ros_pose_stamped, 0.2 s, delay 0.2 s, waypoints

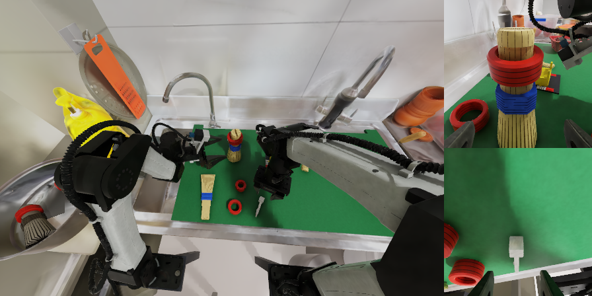R 229 -121 61, -25 9 -97, -38 -92 2, 42. L 387 38 96, 28 -96 -3, -96 -28 1, 81. Camera 78 -2 556, 55 7 -83, 7 -100 -3
right_pose: {position: {x: 0.2294, y: -0.1215, z: 0.0614}, orientation: {x: -0.972, y: 0.193, z: 0.131, w: 0.018}}
right_gripper: {position: 0.0425}
left_pose: {position: {x: 0.3868, y: 0.0381, z: 0.0955}, orientation: {x: 0.576, y: -0.430, z: 0.554, w: 0.420}}
left_gripper: {position: 0.0813}

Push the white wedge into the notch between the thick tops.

right_pose: {position: {x: 0.2294, y: -0.1215, z: 0.0274}, orientation: {x: -0.972, y: 0.197, z: 0.130, w: 0.018}}
right_gripper: {position: 0.0421}
left_pose: {position: {x: 0.3869, y: 0.0381, z: 0.0953}, orientation: {x: 0.575, y: -0.431, z: 0.555, w: 0.419}}
left_gripper: {position: 0.0811}
